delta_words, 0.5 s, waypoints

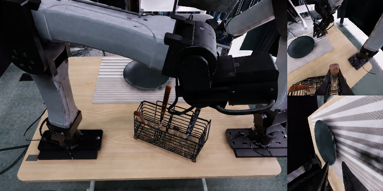R 155 495 611, -77 64 1, 64 77 3, 34. L 163 321 316, 39 64 66, 86 -1 -50, 15. Camera 552, 0 75 67, 100 -1 0

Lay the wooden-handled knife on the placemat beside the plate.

R right 32 up 25 near 35 tipaway 17 ccw 19 open 1 L left 4 up 90 away 32 tipnear 2 tipleft 3 close 4
